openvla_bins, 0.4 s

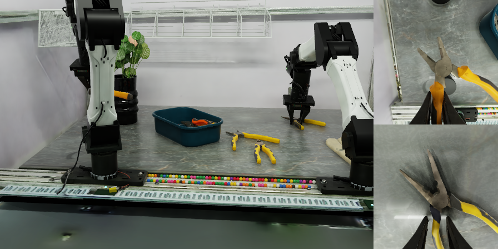R 393 -12 1394, 1 88 47, 99 4 -10, 29. L -269 -97 1135, 1 87 50, 100 4 -9, 18. Camera 394, 0 -96 -28

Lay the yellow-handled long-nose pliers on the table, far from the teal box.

129 116 126 126 127 127 82 128 128 128 128 128 128 0
